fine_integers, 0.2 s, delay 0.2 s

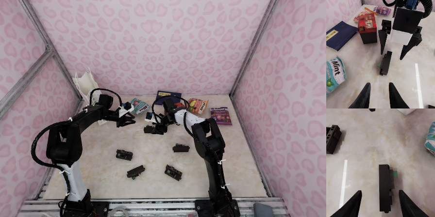R 414 -1 65, 7 69 -72, 100 -8 2, 64. L 431 116 129, 16 -82 -54, -98 -21 2, 33. Camera -121 -61 880, 65 0 -76, -1 -100 -1
41389,-146,6482,-18517,-17234,-7598,6373,43112,11584,12927,18129,-14523,9661,3252

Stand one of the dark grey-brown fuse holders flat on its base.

42843,1473,3938,-18842,-18249,-7458,6170,43105,11572,12948,18116,-14519,9665,3204
